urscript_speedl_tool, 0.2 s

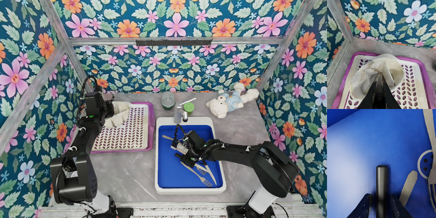R 100 868 367, -38 90 21, 50 1 87, 31. L -298 679 578, -7 53 84, 99 -7 13, 10. Camera 892, -1 78 63, 100 1 0

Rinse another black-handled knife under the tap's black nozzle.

speedl(in_tool([0.000, -0.001, -0.002, 0.00, 0.00, 0.00]), a=5) # right
rq_move(168) # right
speedl(in_tool([0.002, -0.006, -0.001, 0.00, 0.00, 0.00]), a=5) # left
rq_move(255) # left
